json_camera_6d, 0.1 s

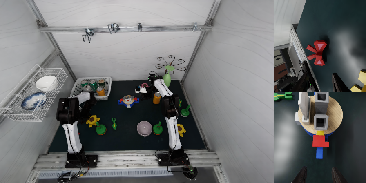R 39 52 972, -60 56 57, -10 -76 64, 41. L -447 245 863, -47 87 13, 42 9 90, 40. Camera 882, 0 -65 -76
{"right": {"position": [0.039, 0.052, 0.972], "rotation": [-0.791, -0.329, -0.515, -0.104, -0.759, 0.643], "gripper": 0.041}, "left": {"position": [-0.447, 0.245, 0.863], "rotation": [-0.777, -0.482, 0.405, 0.416, 0.090, 0.905], "gripper": 0.040}}

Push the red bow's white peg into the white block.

{"right": {"position": [0.035, 0.052, 0.975], "rotation": [-0.788, -0.343, -0.512, -0.080, -0.767, 0.636], "gripper": 0.042}, "left": {"position": [-0.452, 0.249, 0.865], "rotation": [-0.755, -0.498, 0.427, 0.457, 0.068, 0.887], "gripper": 0.040}}
